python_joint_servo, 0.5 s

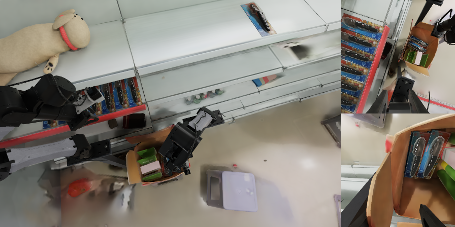R joints 126 136 33 4 -1 -53, -112 -164 -179, 7 -14 -99, 2 99 -14, 60. L joints -69 49 75 -90 1 1, 55 162 271, 15 -40 -90, -94 -34 0, 30. Camera -233 -52 816, 37 -10 -92, -27 -96 0
right.servo_j([2.205, 2.367, 0.582, 0.077, -0.017, -0.931])
right.gripper.move(0.060)
left.servo_j([-1.201, 0.854, 1.314, -1.574, 0.020, 0.026])
left.gripper.move(0.030)

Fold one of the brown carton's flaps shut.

right.servo_j([2.071, 2.431, 0.742, 0.052, 0.036, -1.098])
